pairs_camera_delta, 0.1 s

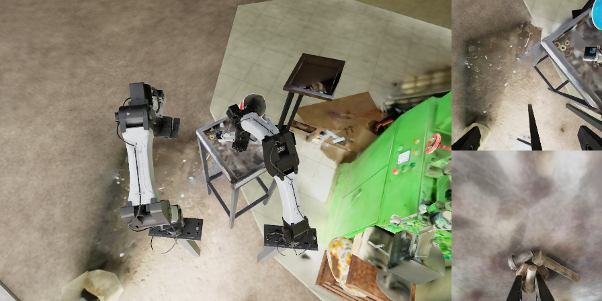R 70 -8 1123, 0 49 87, 28 -84 47, 14. L -218 -74 832, 5 4 100, 100 8 -5, 95. Camera 988, 1 -50 -87

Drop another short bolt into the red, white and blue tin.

R: position x=-1 y=+2 z=+2 rotation rx=+0.1 ry=-0.4 rz=+0.2 grip=-8 | L: position x=+0 y=+0 z=+0
